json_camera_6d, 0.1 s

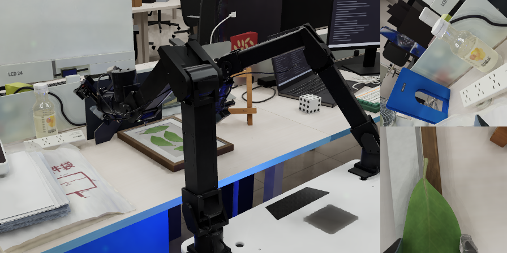R 56 -4 1499, -22 72 66, 83 -22 51, 43. L -286 -72 1253, -77 -11 63, 46 59 66, 70. Camera 627, 0 -92 -39
{"right": {"position": [0.056, -0.004, 1.499], "rotation": [-0.512, -0.664, 0.545, 0.830, -0.217, 0.515], "gripper": 0.043}, "left": {"position": [-0.286, -0.072, 1.253], "rotation": [0.446, -0.799, 0.403, 0.463, 0.592, 0.660], "gripper": 0.070}}

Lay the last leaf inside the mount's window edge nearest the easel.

{"right": {"position": [0.027, -0.013, 1.490], "rotation": [-0.527, -0.677, 0.514, 0.814, -0.230, 0.533], "gripper": 0.037}, "left": {"position": [-0.286, -0.072, 1.253], "rotation": [0.445, -0.799, 0.404, 0.463, 0.592, 0.660], "gripper": 0.071}}
